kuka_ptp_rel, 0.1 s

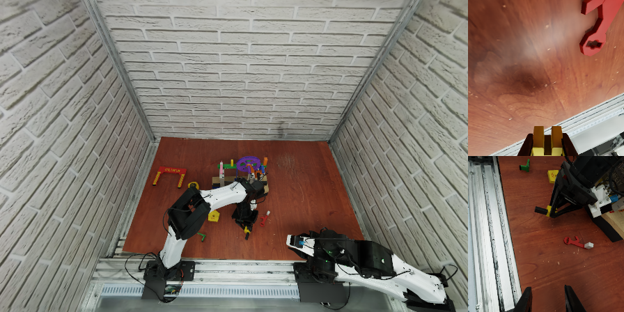R joints 71 17 38 -65 6 -14, 69 -170 178, 33 64 -69, 94 -24 23, 31. L joints -52 116 85 -66 25 -29, 160 -16 59, -40 -18 -90, -30 -90 31, 24. Camera -107 56 915, 62 -1 -79, 1 -100 2

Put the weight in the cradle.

R: PTP_REL {A1 3.00, A2 1.67, A3 0.28, A4 0.76, A5 0.92, A6 -4.34}
R: GRIP(30.8)
L: PTP_REL {A1 0.78, A2 -5.33, A3 -3.28, A4 1.99, A5 -1.63, A6 0.54}
L: GRIP(0.0)
